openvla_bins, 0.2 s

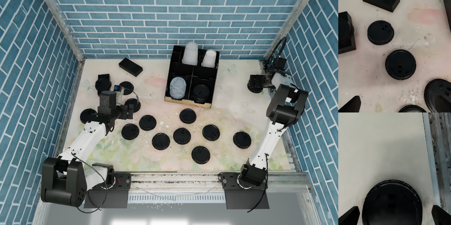R 510 -169 1123, 2 -4 100, 100 7 -2, 94. L -224 -28 934, 9 -26 96, 99 13 -6, 94. Camera 936, 1 -47 -88

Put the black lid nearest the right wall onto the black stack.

128 130 130 126 127 128 255 128 128 128 128 128 128 255
